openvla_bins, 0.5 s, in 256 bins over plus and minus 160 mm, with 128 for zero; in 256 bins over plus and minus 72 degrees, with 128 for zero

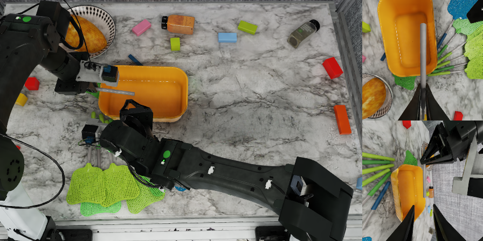R -122 -26 734, -32 -59 74, 10 -80 -59, 33. L -223 -83 784, 32 34 89, -14 94 -31, 8. Camera 850, 2 -36 -93

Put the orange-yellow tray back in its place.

127 125 159 69 143 126 94 21 122 102 125 108 73 0
